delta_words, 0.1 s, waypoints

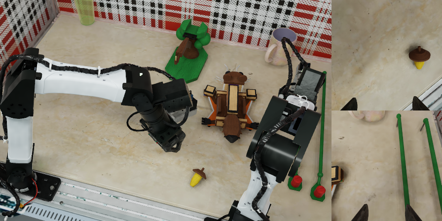R 387 842 744, 23 66 72, 96 -3 -28, 44. L 13 830 583, 29 95 9, 58 -10 -81, 68. Camera 952, 0 77 64, 100 0 0

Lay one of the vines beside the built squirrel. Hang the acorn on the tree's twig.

R right 37 down 22 away 3 tipaway 1 ccw 4 tipleft 1 open 1 L right 45 down 7 near 38 tipaway 2 ccw 10 tipleft 4
